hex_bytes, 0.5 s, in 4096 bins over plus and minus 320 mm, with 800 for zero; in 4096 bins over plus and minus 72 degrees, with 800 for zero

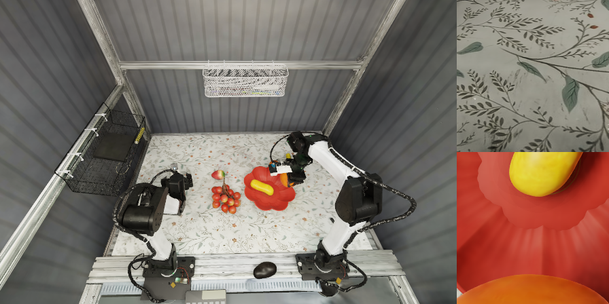R 271 740 449, -14 99 -4, -2 4 100, 63. L -270 819 515, -30 41 86, 95 11 28, 96. Camera 876, 0 77 64, 100 0 0

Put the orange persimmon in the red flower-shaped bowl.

7E57FF9A28037FD7FE912800800800800800800018
